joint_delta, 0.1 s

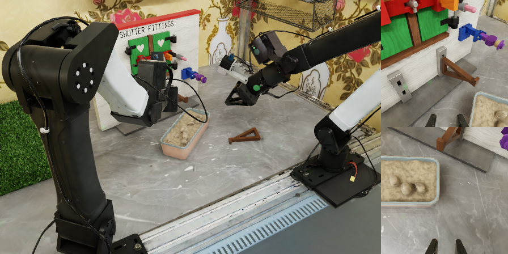R joints 16 65 29 -9 -11 -18, 287 -183 103, 61 39 -69, 61 -79 9, 17. L joints -47 94 39 34 -13 -5, 344 9 146, 80 -49 -34, -52 -85 1, 20. Camera -355 291 545, 73 -39 -56, -47 -88 0

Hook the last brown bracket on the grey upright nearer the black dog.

R413467507308377287499 L500500500500500500499
